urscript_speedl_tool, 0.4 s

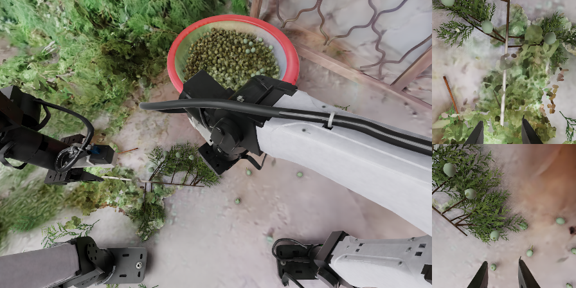R 20 455 167, -9 99 14, 75 -2 66, 28. L -266 483 140, 41 91 -5, -3 -4 -100, 34. Camera 571, 1 92 40, 100 -2 0

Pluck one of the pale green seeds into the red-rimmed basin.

speedl(in_tool([0.001, -0.001, 0.004, 0.01, -0.01, 0.00]), a=5) # right
rq_move(180) # right
speedl(in_tool([-0.001, 0.001, 0.005, 0.00, 0.00, 0.03]), a=5) # left
rq_move(161) # left
